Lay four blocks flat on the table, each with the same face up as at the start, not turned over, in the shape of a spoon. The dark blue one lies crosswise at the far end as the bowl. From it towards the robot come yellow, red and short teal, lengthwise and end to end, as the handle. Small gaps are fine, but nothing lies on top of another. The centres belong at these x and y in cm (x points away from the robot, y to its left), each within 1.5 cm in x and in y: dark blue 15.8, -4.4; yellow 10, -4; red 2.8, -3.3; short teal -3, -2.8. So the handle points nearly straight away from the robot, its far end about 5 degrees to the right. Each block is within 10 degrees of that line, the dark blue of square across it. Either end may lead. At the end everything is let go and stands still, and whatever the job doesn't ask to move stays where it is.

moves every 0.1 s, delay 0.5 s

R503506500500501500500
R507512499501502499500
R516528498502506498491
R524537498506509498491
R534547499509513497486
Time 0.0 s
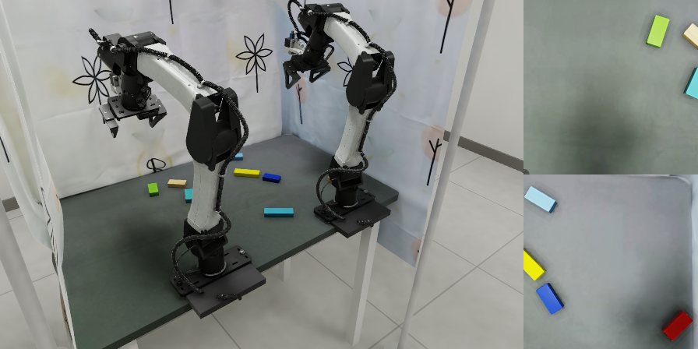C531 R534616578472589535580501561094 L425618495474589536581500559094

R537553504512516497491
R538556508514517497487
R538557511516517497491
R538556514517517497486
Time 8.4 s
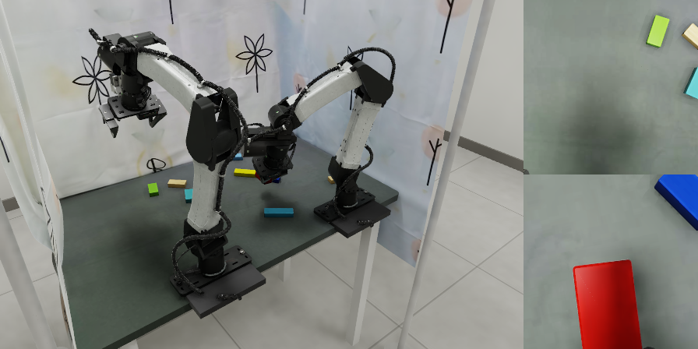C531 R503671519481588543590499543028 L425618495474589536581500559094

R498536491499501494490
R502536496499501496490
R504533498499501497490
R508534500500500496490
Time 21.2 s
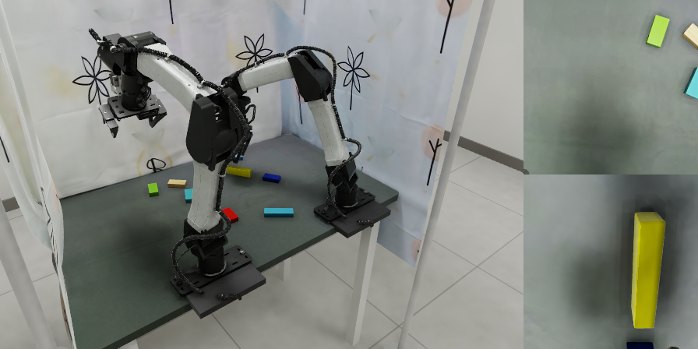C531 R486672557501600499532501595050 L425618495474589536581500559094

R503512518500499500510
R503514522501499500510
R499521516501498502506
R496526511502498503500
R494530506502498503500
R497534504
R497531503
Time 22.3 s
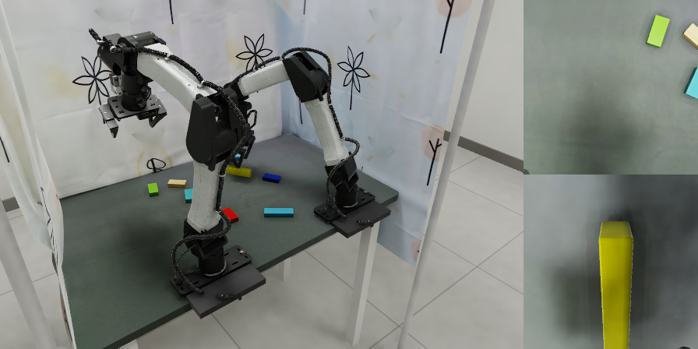C531 R488681562504600497532502595060 L425618495474590536581500559094

R500509502
R500509501
R501509501
R501507501501500501460
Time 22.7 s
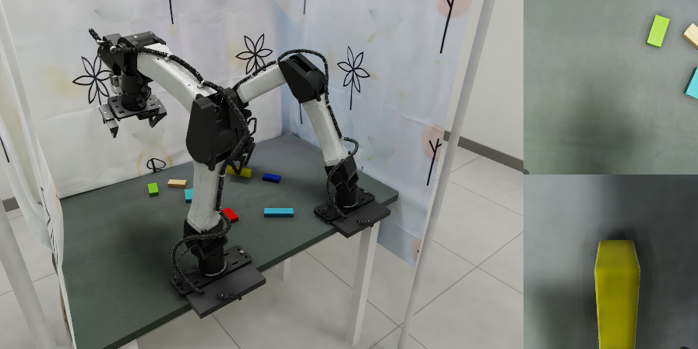C531 R487685563503600498532501595060 L425618495474590536581500559094

R500504502501500501460
R499501502501500500466
R499499502501500500486
R500499501500500500493
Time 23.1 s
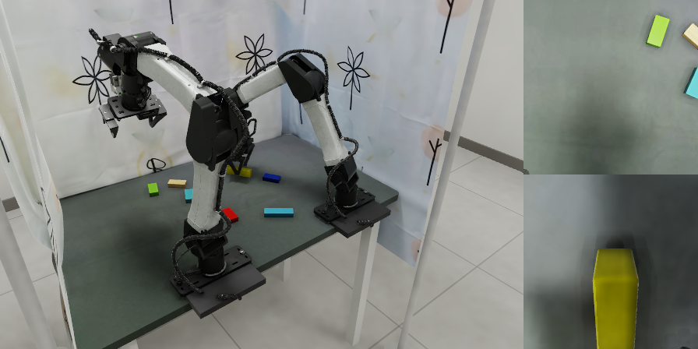C531 R487686563502600498532501595060 L425618495474590536581500559094

R499500501500500500493
R499499500500500500493
R500499501
R499499501
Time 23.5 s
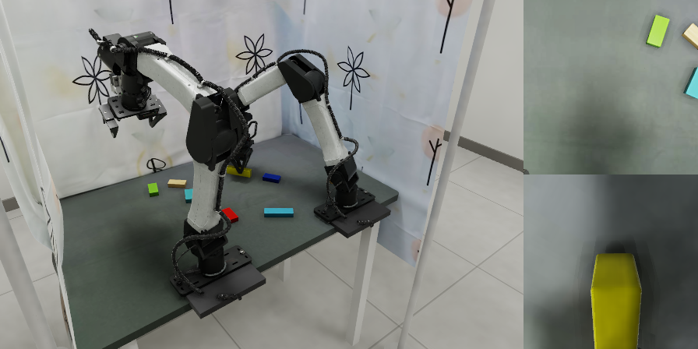C531 R487687563501600498532501595016 L425618495474590536581500559094

R499500500
R499482500
R499465500
R500467500500503500490
R503475498499507499490
R508485495499518498490
R507487496499529499490
R505488497500536500490
R504488497500540500490
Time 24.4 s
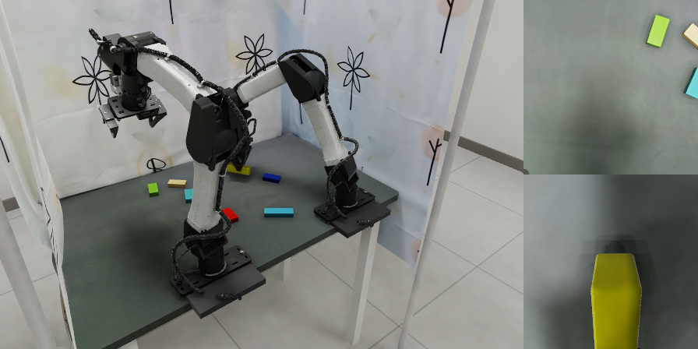C531 R485683564500600499532501595016 L425618495474590536581500559094

R504489497500534500490
R504489497500527500490
R504492497498518502490
R505495497496512504490
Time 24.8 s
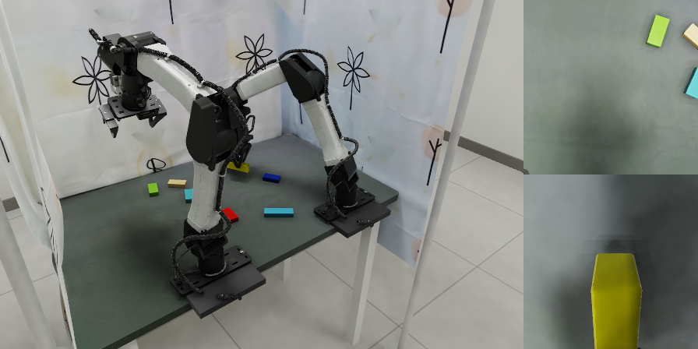C531 R486683564501600499549501587016 L425618495474590536581500559094

R506495498489507511490
R505494497483505519490
R501489498479503526490
R495483498478501532490
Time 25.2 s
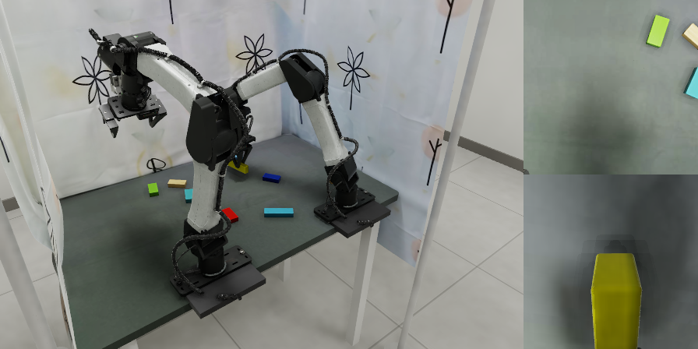C531 R486683564501600499570500571016 L425618495474590536581500559094

R490480496478499535490
R489481493477497537490
R489481491477497537490
R488483491477497536490
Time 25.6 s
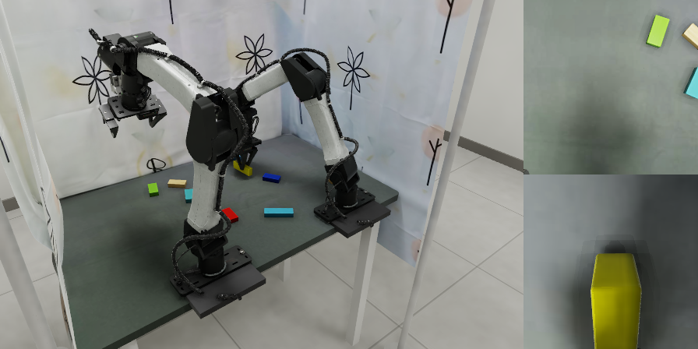C531 R492686566493599485576515563015 L425618495474590536581500559094

R489488490479496532490
R491494488479496529490
R491495487485497521490
R492493487490498515490
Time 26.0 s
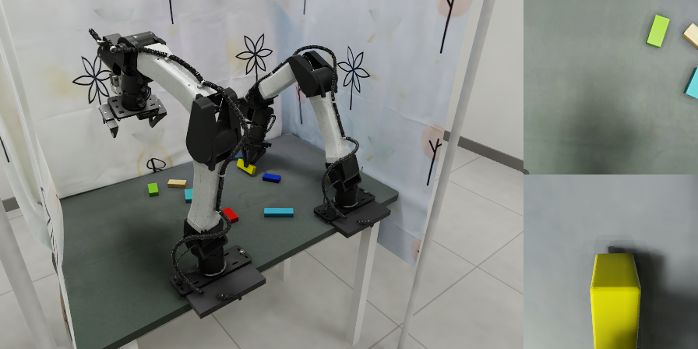C531 R493685568465587465569549553015 L425618495474590536581500559094

R493492488493498510490
R494496489495499508490
R495500490495499506490
R496501490495500505490
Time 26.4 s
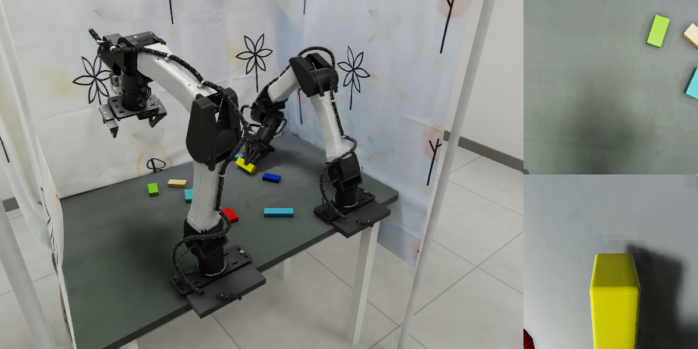C531 R492686569447570451555572543015 L425618495474590536581500559094

R496502491495500505490
R496501491495500505490
R496501491496500504490
R497503491496500504490
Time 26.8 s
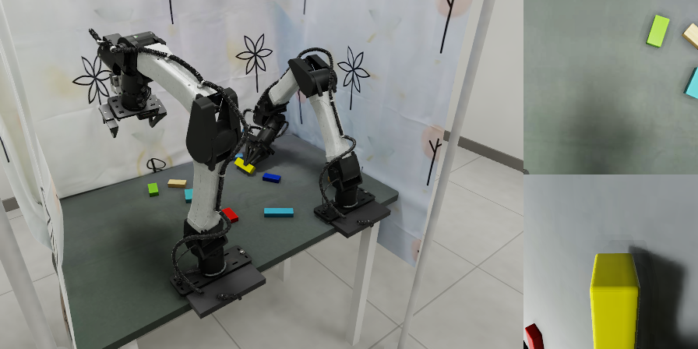C531 R492686568444566450550575543015 L425618495474590536581500559094

R497502491496500503490
R498502492497500503490
R498502492497500502490
R499502493497500502490
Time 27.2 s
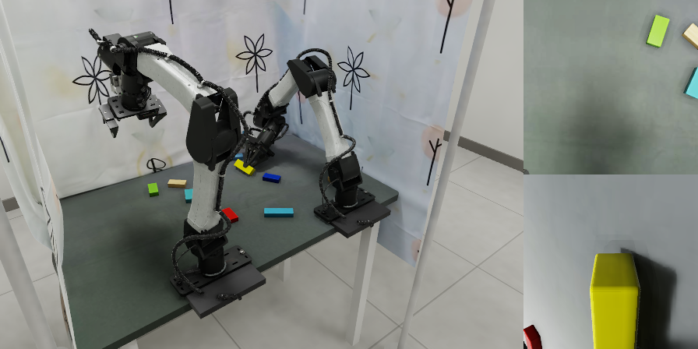C531 R491687568444565449549576542016 L425618495474590536581500559094

R499502493497500502490
R499502494
R500502495
R500502496
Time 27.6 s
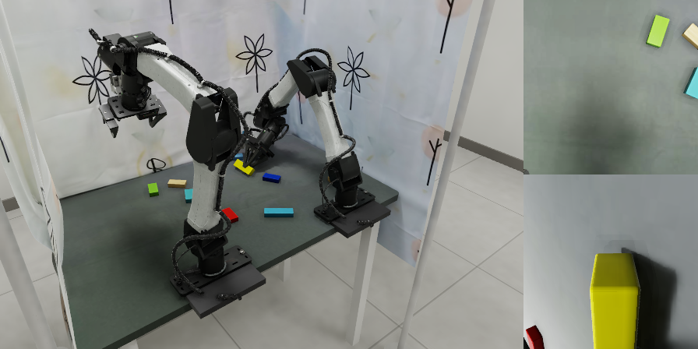C531 R491687567443564449548577542016 L425618495474590536581500559094

R500502497
R501502498
R501502499
R501502499
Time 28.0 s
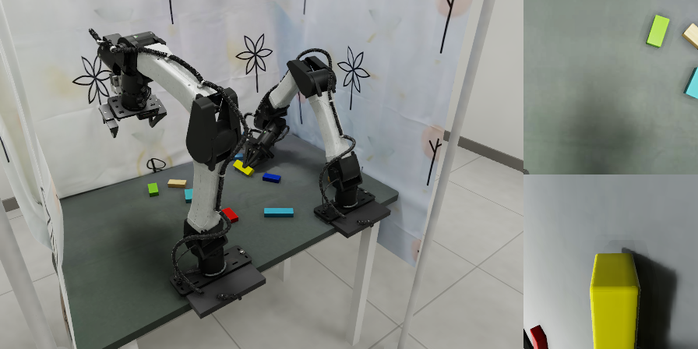C531 R490687567441562448547579540016 L425618495474590536581500559094

R501502499
R501502499
R501502499
R501502499
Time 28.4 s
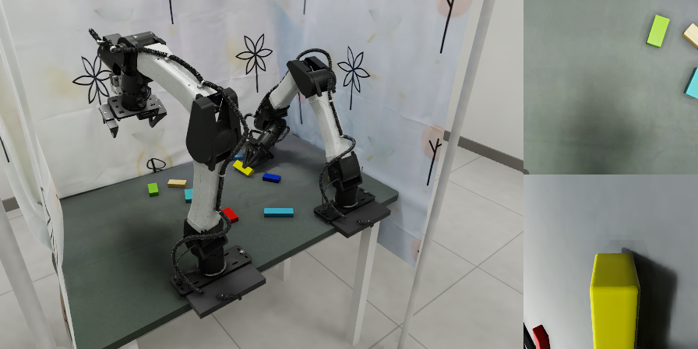C531 R490688566440561448547579539016 L425618495474590536581500559094

R501502499
R501502499
R501502499
R501501499500499499514
R501501499500499499511
R504501502500499499508
R507499506
R510497509
R513495512
R518483515501501496500
R523471520503502494500
R517452516511502486525
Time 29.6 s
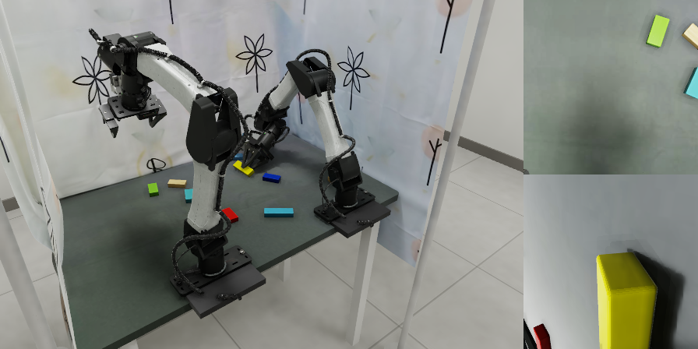C531 R490688566440560447545580540025 L425618495474590536581500559094

R506433509518501481525
R496428501527501474514
R489430495530502471500
R487459488532505467500
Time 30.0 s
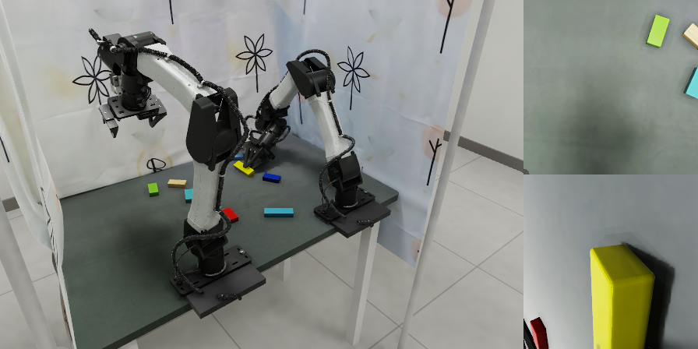C531 R494688568443562446548578541025 L425618495474590536581500559094

R489486487532508464500
R495504492530510467500
R498509503529511473500
R503503514521511483500
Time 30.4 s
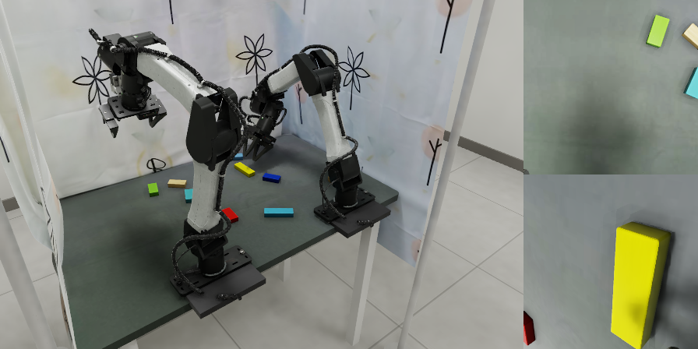C531 R492674568462584461559555559050 L425618495474590536581500559094

R505495519514511492500
R502484519509509499500
R499480515507508503500
R497480512505506504500
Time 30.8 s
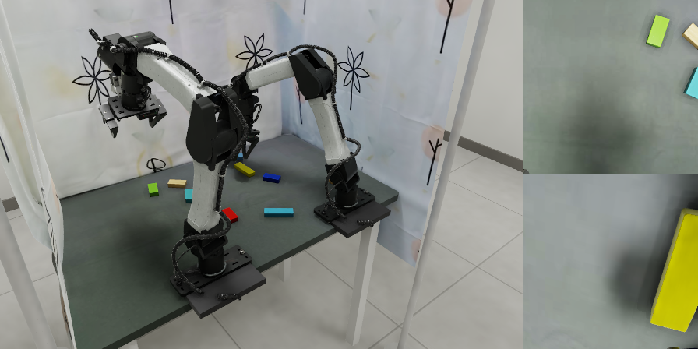C531 R486676558494599486567514572050 L425618495474590536581500559094

R497481511504506504500
R497481509503505504500
R499484506502503503500
R501488502
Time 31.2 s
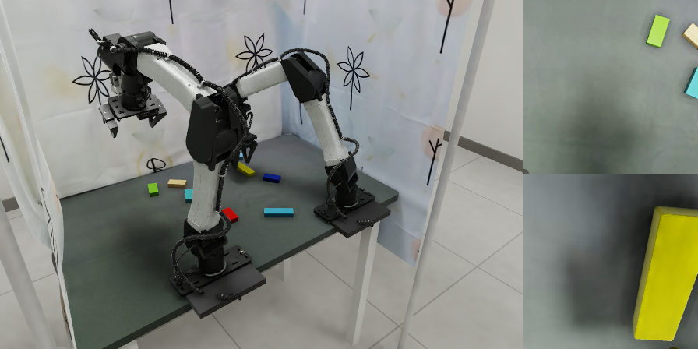C531 R488680560504600495571500570050 L425618495474590536581500559094

R501491500
R500494500
R499497500
hold
